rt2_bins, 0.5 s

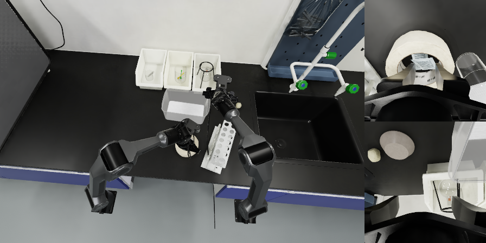R 518 -182 154, 71 -12 -69, 16 99 -1, 82. L 275 -23 53, 28 -12 -95, 51 86 4, 31. Camera -98 -20 922, 50 2 -87, 6 -100 2

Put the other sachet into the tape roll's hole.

0 128 128 128 128 128 128 8 133 125 118 132 135 127 176
